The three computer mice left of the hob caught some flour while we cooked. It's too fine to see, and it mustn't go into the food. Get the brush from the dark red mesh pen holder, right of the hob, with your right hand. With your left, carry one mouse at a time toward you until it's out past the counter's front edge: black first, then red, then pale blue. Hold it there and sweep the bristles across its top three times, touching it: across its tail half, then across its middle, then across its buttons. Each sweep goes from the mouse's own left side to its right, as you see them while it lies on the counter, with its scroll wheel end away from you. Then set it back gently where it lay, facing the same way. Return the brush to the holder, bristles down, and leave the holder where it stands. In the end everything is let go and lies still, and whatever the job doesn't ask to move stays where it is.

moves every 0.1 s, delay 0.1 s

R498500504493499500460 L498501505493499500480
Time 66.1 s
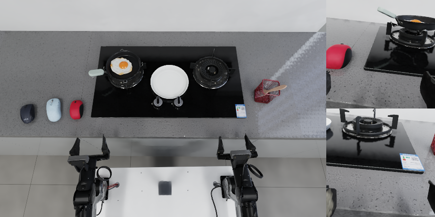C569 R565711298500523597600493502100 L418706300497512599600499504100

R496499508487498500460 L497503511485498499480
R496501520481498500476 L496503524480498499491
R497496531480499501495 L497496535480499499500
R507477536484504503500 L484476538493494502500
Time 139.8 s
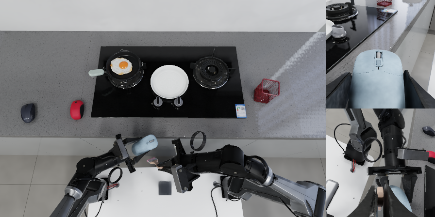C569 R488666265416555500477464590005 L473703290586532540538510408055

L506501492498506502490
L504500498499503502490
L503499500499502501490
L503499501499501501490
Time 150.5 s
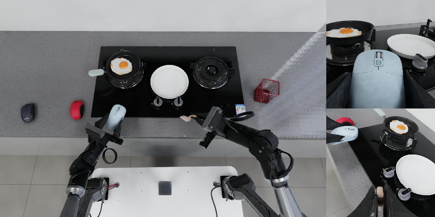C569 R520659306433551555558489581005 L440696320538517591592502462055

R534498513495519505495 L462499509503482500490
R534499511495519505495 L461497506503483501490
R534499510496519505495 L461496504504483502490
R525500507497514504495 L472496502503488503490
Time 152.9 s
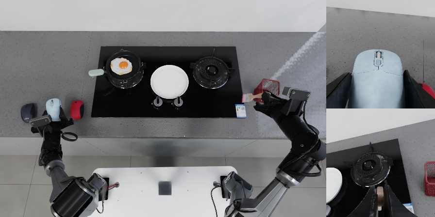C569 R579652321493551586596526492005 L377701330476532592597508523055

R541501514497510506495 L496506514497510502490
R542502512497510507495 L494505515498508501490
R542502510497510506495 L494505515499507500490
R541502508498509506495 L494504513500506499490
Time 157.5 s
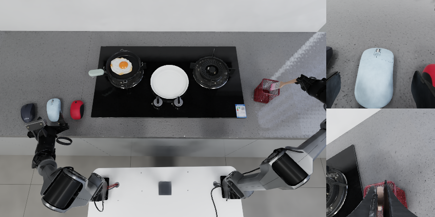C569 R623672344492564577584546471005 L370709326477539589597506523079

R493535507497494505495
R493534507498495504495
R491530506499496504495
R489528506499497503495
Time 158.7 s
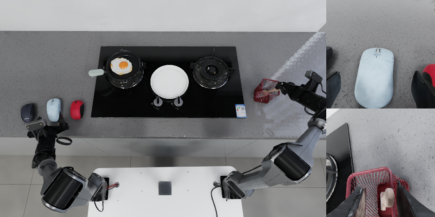C569 R618693347483567572584549475034 L370709326477539589597506523079

R494502499
R494502499
R495501499
R498493490
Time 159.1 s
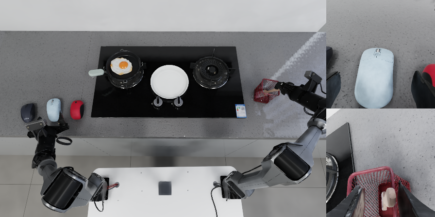C569 R617693348482566573583550476035 L370709326477539589597506523079

R500486481501500500500
R503478474503501500500
R504475471504502499500
R504472470506504499500
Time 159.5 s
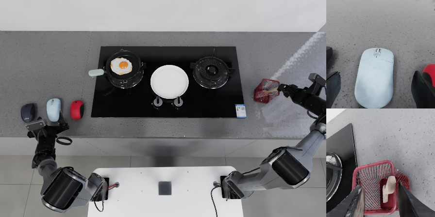C569 R618688342483565574584549476035 L370709326477539589597506523079

R504471469508505499500
R502481479506503500500
R501492490503501501500
R500500497
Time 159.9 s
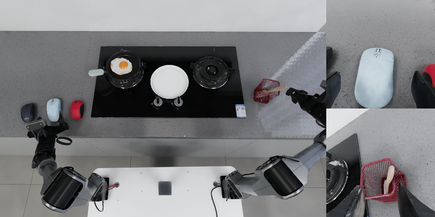C569 R619679334488559580584549476035 L370709326477539589597506523079

R500502499
R501502499
R501502499
R501502500
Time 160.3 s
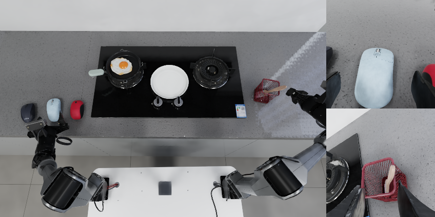C569 R619679333488559580584549476035 L370709326477539589597506523079

R501502500
R501502500
R501502500
R501502501
hold
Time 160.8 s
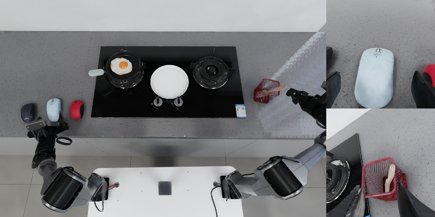C569 R619679333487559580583550476035 L370709326477539589597506523079

hold
hold
hold
hold
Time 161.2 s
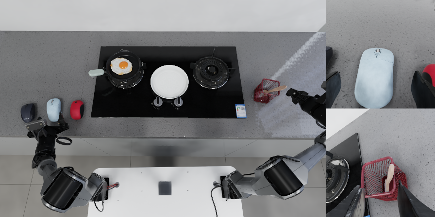C569 R619679333487559580583550476035 L370709326477539589597506523079

hold
hold
hold
hold
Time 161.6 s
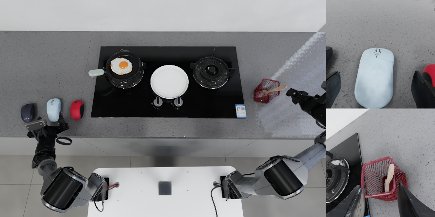C569 R619679333487559580583550476035 L370709326477539589597506523079

hold
hold
hold
hold
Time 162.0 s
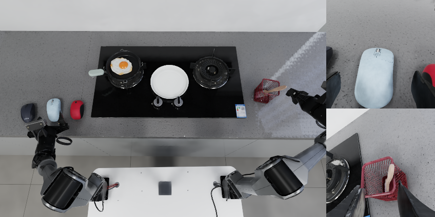C569 R619679333487559580583550476035 L370709326477539589597506523079

hold
hold
hold
hold
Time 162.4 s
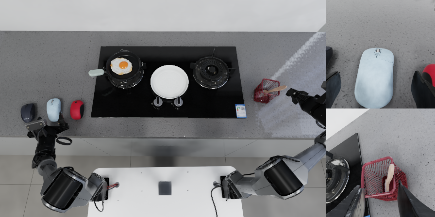C569 R619679333487559580583550476035 L370709326477539589597506523079

done
